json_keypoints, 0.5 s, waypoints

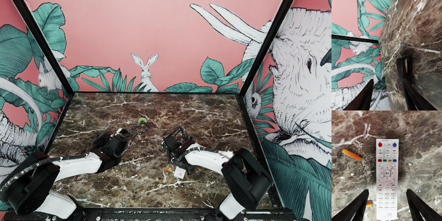R 240 -146 42, 31 -13 -94, -35 -94 1, 75. L 325 249 110, 75 53 -39, -20 -39 -90, 57. Camera -122 -56 882, 63 0 -77, 0 -100 1
{"right": {"points": [203.0, -131.4, 155.0, 256.7, -101.9, 41.4, 223.6, -191.1, 42.4]}, "left": {"points": [234.4, 185.3, 157.2, 317.2, 233.7, 75.4, 332.6, 263.4, 144.8]}}

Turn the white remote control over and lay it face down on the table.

{"right": {"points": [202.5, -131.8, 133.4, 256.3, -103.0, 20.2, 223.4, -189.5, 20.4]}, "left": {"points": [234.6, 185.3, 157.4, 317.4, 233.5, 75.4, 332.9, 263.4, 145.1]}}
